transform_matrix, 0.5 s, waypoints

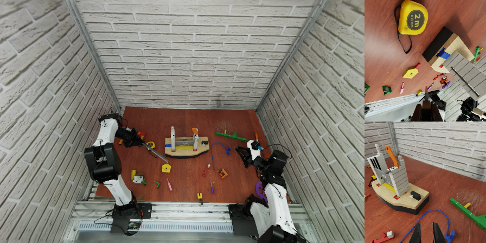R 266 -257 209, 75 63 -22, 64 -76 0, 14. L 323 282 162, 3 -64 -76, 63 -58 51, 11. Camera -107 56 915, 62 -1 -79, 1 -100 2
right matrix: 0.166 0.644 0.746 0.266 0.138 -0.765 0.629 -0.257 0.976 -0.001 -0.216 0.209; gripper: 0.014
left matrix: 0.772 0.634 0.030 0.323 0.500 -0.579 -0.644 0.282 -0.391 0.513 -0.764 0.162; gripper: 0.011

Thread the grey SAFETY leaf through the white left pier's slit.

right matrix: 0.166 0.645 0.746 0.266 0.138 -0.764 0.630 -0.257 0.976 -0.001 -0.216 0.209
left matrix: 0.216 0.976 0.027 0.333 0.658 -0.126 -0.742 0.316 -0.721 0.178 -0.669 0.132; gripper: 0.000
